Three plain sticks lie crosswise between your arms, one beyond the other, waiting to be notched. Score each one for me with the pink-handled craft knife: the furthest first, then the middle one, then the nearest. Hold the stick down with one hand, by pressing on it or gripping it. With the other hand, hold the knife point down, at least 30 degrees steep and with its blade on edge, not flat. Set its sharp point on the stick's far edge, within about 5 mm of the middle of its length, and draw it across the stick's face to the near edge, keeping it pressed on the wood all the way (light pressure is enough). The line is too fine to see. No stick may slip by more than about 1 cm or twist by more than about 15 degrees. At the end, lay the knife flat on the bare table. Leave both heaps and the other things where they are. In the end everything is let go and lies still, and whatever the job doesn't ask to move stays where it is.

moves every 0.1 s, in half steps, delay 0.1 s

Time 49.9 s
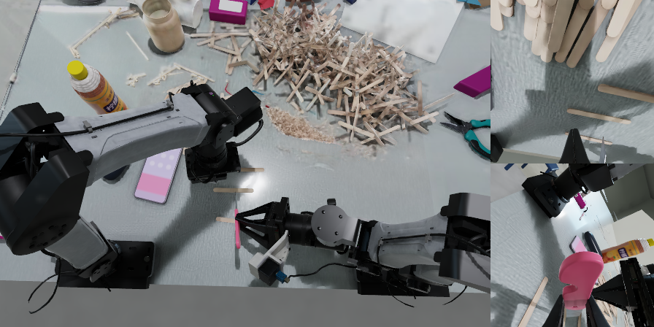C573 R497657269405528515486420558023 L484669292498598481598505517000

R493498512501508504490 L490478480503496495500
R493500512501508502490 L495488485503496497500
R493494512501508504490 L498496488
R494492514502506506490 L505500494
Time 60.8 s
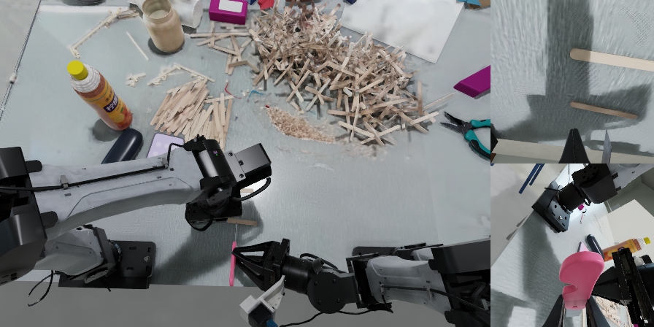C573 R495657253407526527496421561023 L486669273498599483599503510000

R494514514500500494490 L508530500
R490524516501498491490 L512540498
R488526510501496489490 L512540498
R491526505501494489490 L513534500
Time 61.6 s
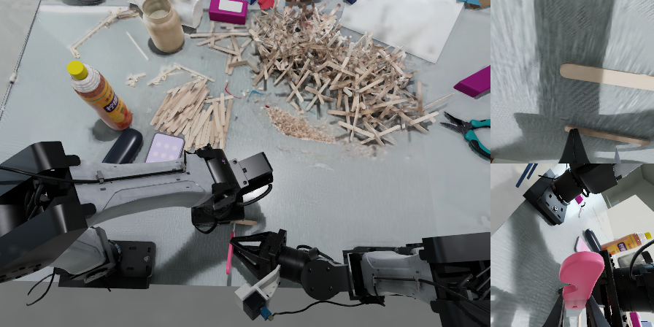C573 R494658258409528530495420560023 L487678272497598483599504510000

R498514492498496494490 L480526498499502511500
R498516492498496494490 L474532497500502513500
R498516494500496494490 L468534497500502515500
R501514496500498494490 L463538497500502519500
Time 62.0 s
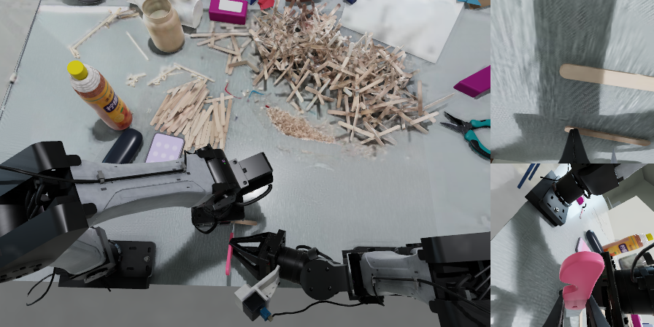C573 R494659257409529528494420560023 L487678272497598483599504510000

R501508498 L459542496500502521500
R500504500 L455544495501502523500
L452546494501502523500
R500502500 L450546494499502523500
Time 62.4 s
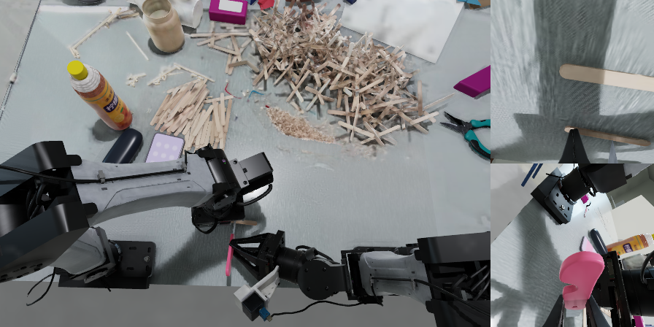C573 R494660257409531528492421560023 L487678272497598483599504510000

R500506500 L450546494501502523500
R500508500499500498490 L451546496501502523500
L451546496501502523500
R499496498 L451546496501502523500
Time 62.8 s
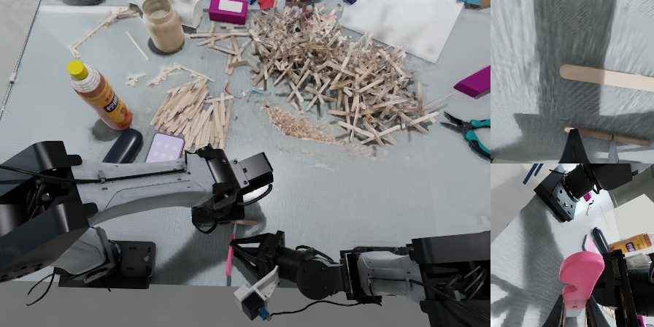C573 R494662257410532528490421560023 L487678272497598483599505510000

L451546496501502523500
L450546494501502523500
L453546496501502523500
R498496501 L451546496501502523500
R498496501 L451546496501502523500
L451546496501502523500
L453546496501502523500
L451546496501502523500
L451546496501502523500
L451546496501502523500
L451546496501502523500
L451546496501502523500
L451546496501502523500
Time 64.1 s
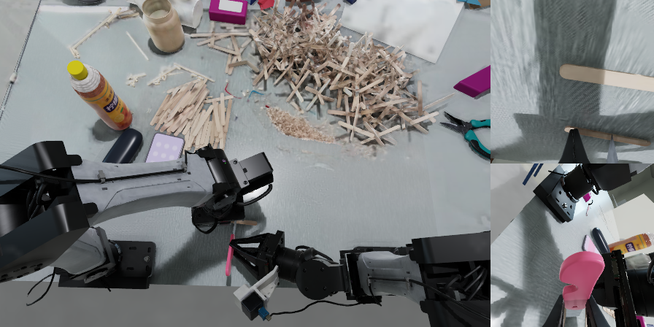C573 R494662257409532528491421560023 L487678272497598483599505510000

R501502498 L453546496501502523500
R503506497501500498490 L451546496501502523500
R505512496500500494490 L451546496501502523500
R507518496500498492490 L453546496501502523500
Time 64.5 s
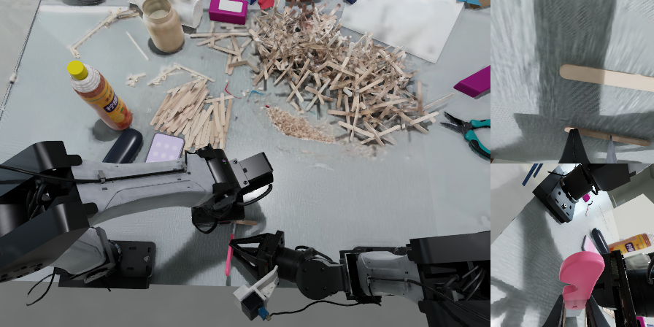C573 R494662257409532528491421561023 L487678272497598483599505510000

R506520494500498492490 L451546496501502523500
R506522492499498490490 L451546496501502523500
R505520490499498490490 L451546496501502523500
R504520486499498490490 L451546496501502523500
R504520486501498491490 L453546496501502523500
R503520482500498492490 L451546496501502523500
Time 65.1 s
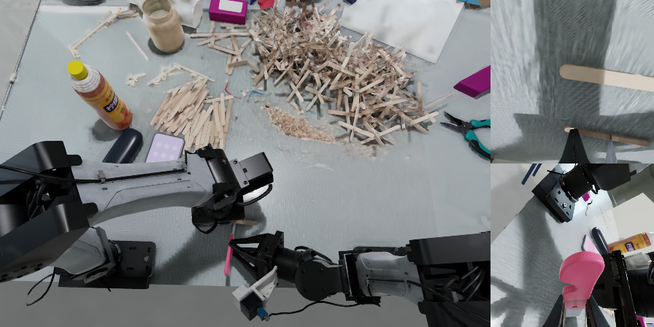C573 R494662257410532529492421560023 L487678272497598483599505510000

R505520482500498492490 L451546496501502523500
R505520484500498492490 L451546496501502523500
R507520488499498490490 L451546496501502523500
R507522488501498489490 L451546496501502523500
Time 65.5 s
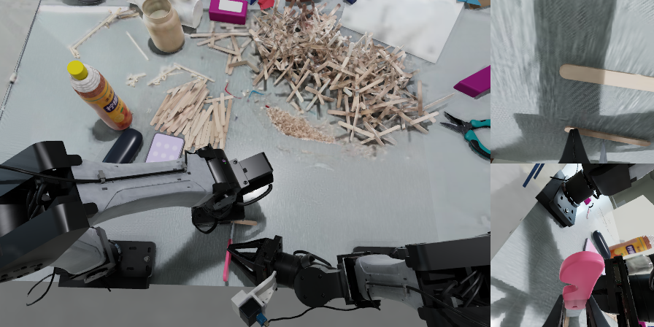C573 R493662254409532527491421561023 L487678272497598483599505510000

R505518488501500491490 L451546496501502523500
R507518488501500491490 L451546496501502523500
R507510488503502495490 L455542495500502521500
R507502489503502497490 L459540496500502519500
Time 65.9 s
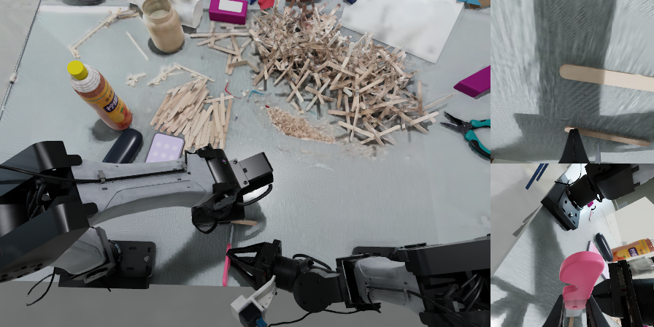C573 R493662252409532526490422561023 L487678272497598483599505510000

R509490481501504502490 L477524499501502510500
R511478476500504506490 L494510500501500502500
R515466466499504509490 L498500501500500500500
R519460465497506511490 L502492499499500496500
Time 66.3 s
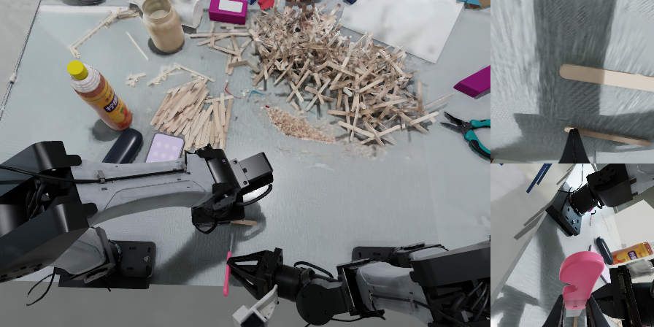C573 R493659246407528524492422562023 L487678272497598483599504510000

R525470478498510499490 L494472502
R527484494497512484490 L487452504
R530498516498514467490 L474432518
R532514524498514452490 L464420534
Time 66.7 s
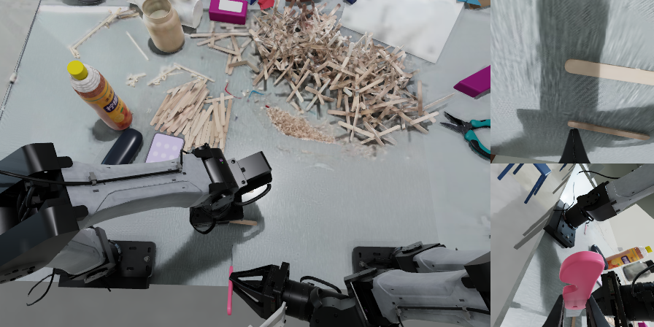C573 R494651242406526524496424565023 L486675272498598483599504510000

R534536523502510451490 L472434532
R542556527503508443490 L468436533500506500514
R547564532504508436490 L460436533499508502507
R539550526503506447490 L466444531501506502500
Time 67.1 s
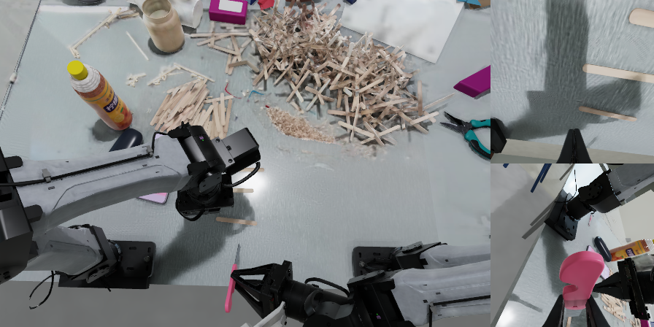C573 R497651244415544528484428567023 L481666278499598482599503512009

R540536521499506450490 L468436531500506500515
R545540524498506444490 L464432528501508502519
R549538529496506439490 L462426533502506501530
R551536529495506437490 L460422533502506501520
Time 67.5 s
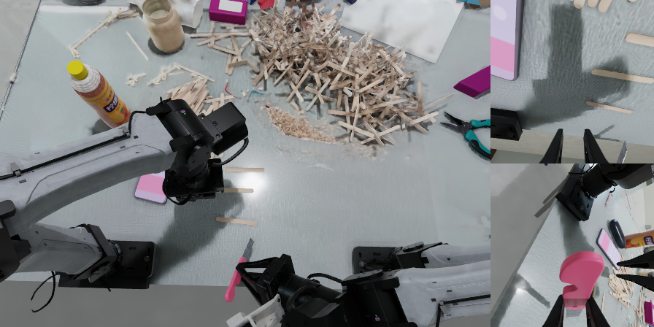C573 R499652247426561529473434570023 L477657283500598481599503512033

R558546524495506435490 L467440521502508501513
R564556524495504430490 L474458510501508502500
R568558525495506428490 L482474501501508502500
R568550525494506431490 L486480502502506501500
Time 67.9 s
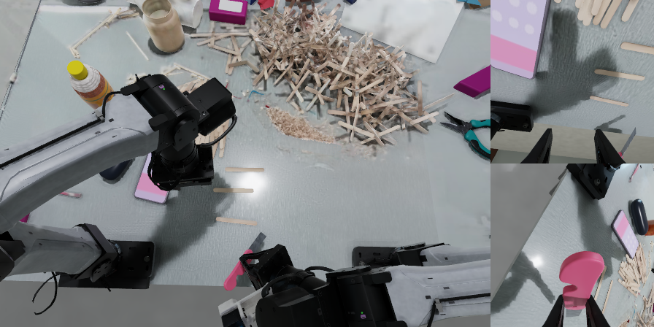C573 R502656251445579529460445574023 L474652285499598481599503511045

R567546521492506431490 L494482506
R569544521492504431490 L496482507
R569544521492504431490 L497482509
R573544520492504431490 L497482509
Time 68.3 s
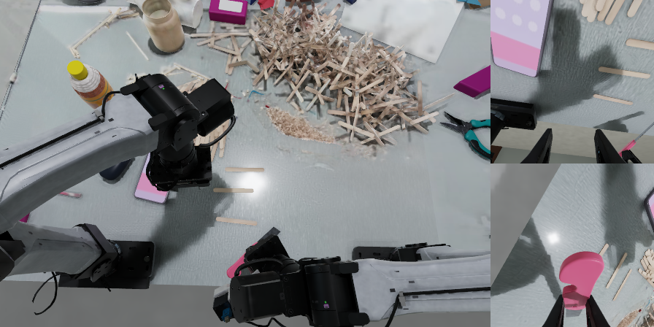C573 R505661254470591527451461578023 L473652285498598480599504510045

R573540520492502431490 L496484507
R575538519492502431490 L497490505
R575532519491500430490 L497496503
R576526517492500431490
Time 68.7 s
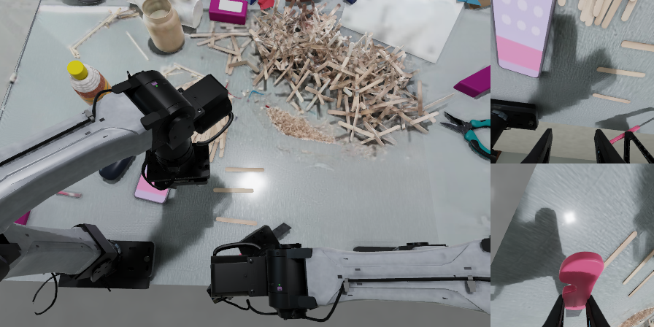C573 R508667258494597524447477582023 L473649286499598483600503509045

R572516511493498444490
R571510508494498452490
R566508505493498456490
R561508507493498458490
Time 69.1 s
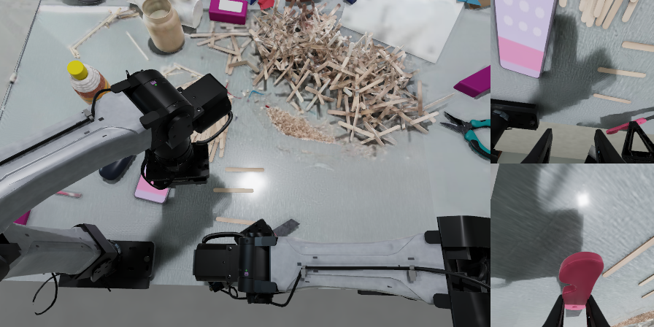C573 R511671260511597522446488583023 L473649286499598483600503509045

R556508506495498462490
R555506502496496466490
R551506501495496470490
R548506500496496472490
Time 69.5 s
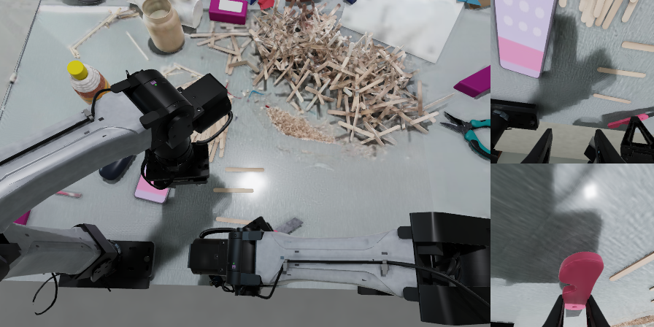C573 R513673261518596521446492584023 L473649286499598483600503509045

R546504501496496474490
R544500499497496476490
R542496500495496478490
R542494500495496478490
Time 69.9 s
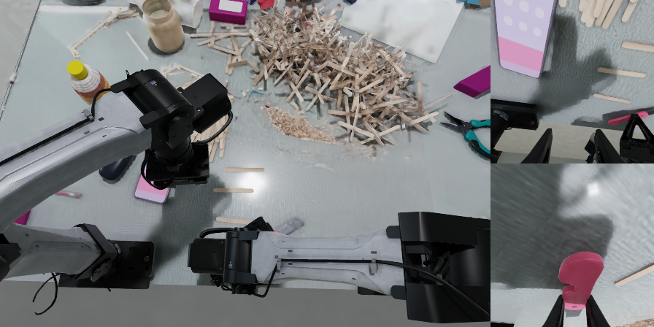C573 R513675261520596520446494584023 L473649286499598483600503509045

R542494500496496480490
R542492500498496480490
R540494500498496480490
R537494499499498482490
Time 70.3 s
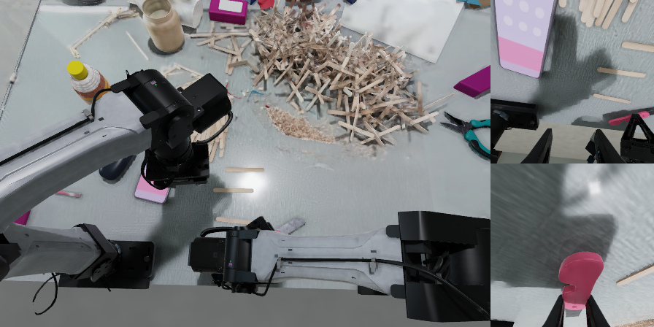C573 R515674261523595520444496583023 L473649286499598483600503509045

R529496499498498486490
R518496499500500492490
R510498499
R504498499
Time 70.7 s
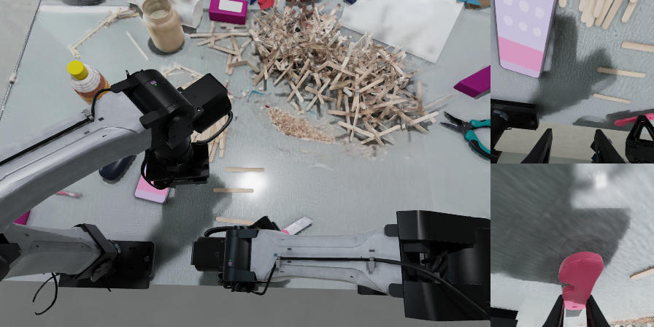C573 R518674261528594519444500583023 L473649286499598483600503509045

R502500499
hold
R500506500
R499512498
R499518498
R499526498
R499526498
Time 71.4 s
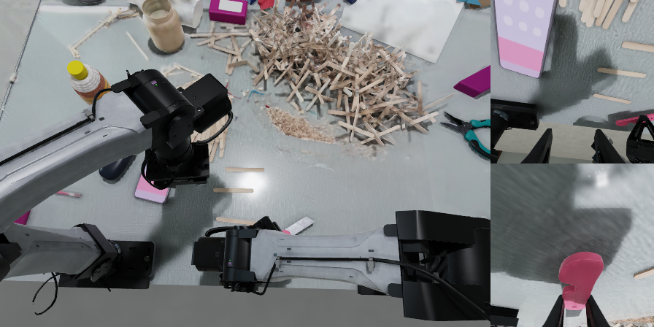C573 R519675261529594519444500583023 L473649286499598483600503509045

R498524499
R496516499501500502524
R496512499501500502524
R498510499501500502520
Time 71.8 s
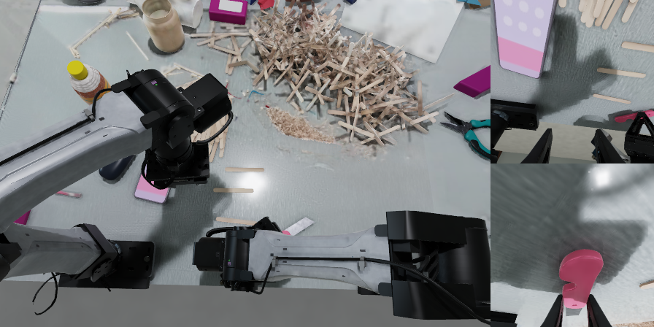C573 R519676261530594519444501583045 L473649286499598483600503509045

R496508499
R496508499
R498508499
R500500500
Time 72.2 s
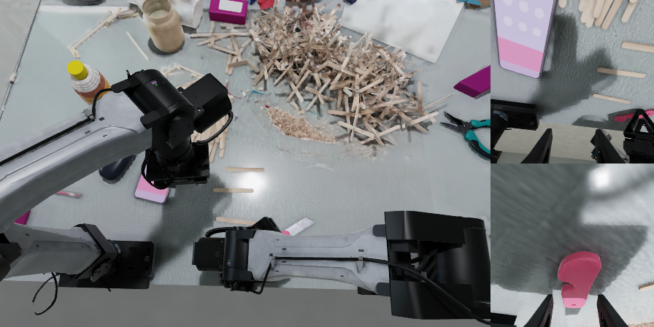C573 R518677261529594519444500583045 L473649286499598483600503509045

R500490500
R500464500
R500438500
R498400501
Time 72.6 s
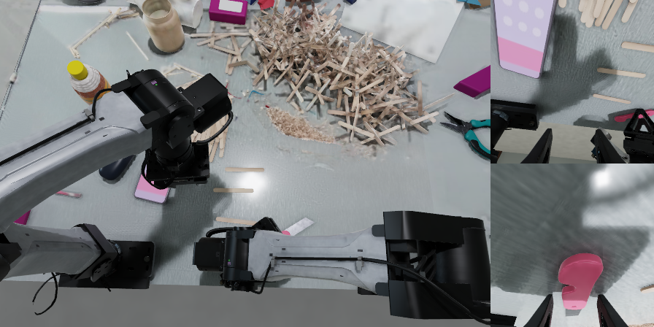C573 R519676261530593519444501583045 L473649286499598483600503509045

R496370499
R500372500
R513392500
R521430500
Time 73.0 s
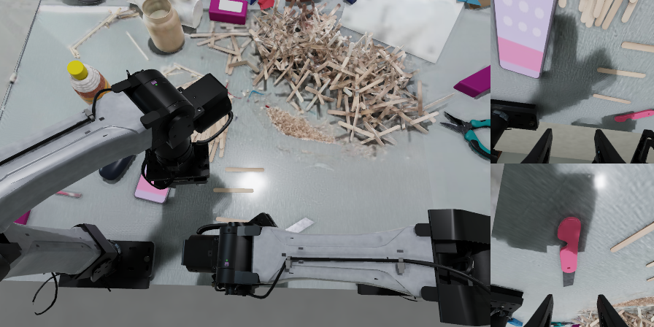C573 R516660261526595520444499583045 L473649286499598483600503509045

R520456498
R514470498
R506474500
R502474499
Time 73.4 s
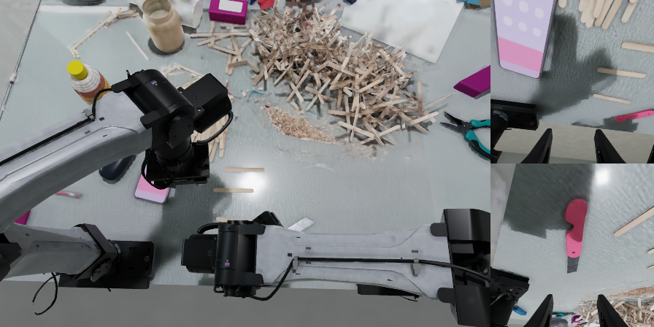C573 R518658261530593519444501583045 L473649286499598483600503509045

R500474500
R498478501
R498484501
R500492500
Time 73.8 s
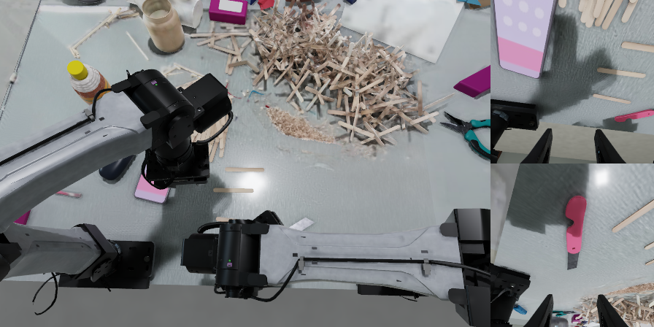C573 R518655261529594519444500583045 L473649286499598483600503509045

hold
hold
hold
hold
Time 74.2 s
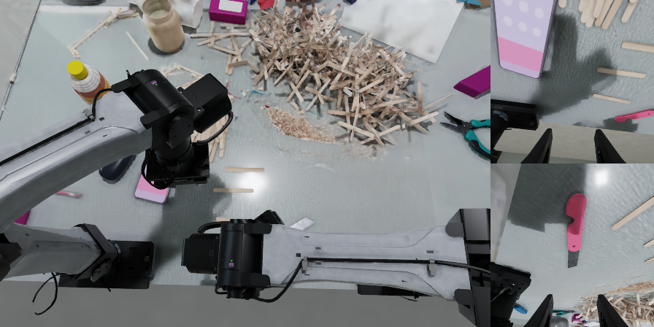C573 R518655261529594519444500583045 L473649286499598483600503509045

hold
hold
hold
hold
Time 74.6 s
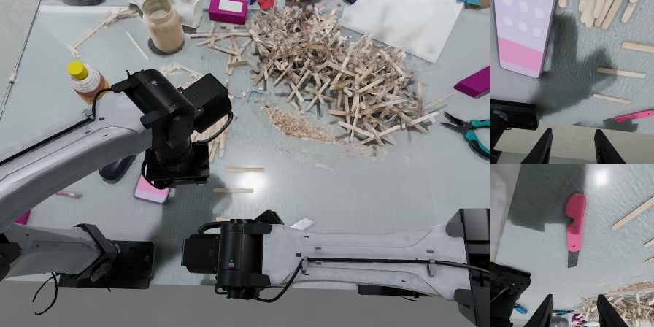C573 R518655261529594519444500583045 L473649286499598483600503509045

hold
hold
hold
hold
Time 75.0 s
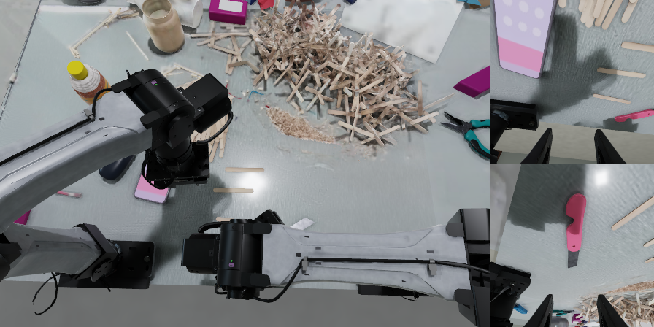C573 R518655261529594519444500583045 L473649286499598483600503509045

hold
hold
hold
hold
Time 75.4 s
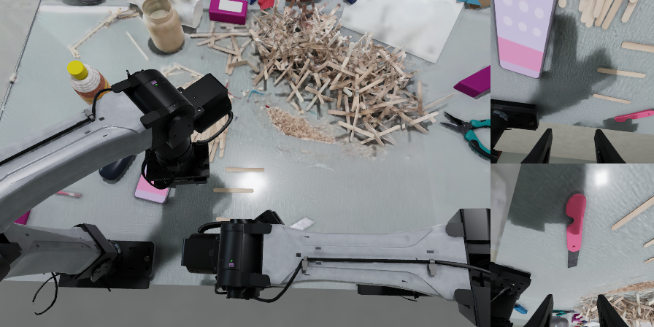C573 R518655261529594519444500583045 L473649286499598483600503509045

done
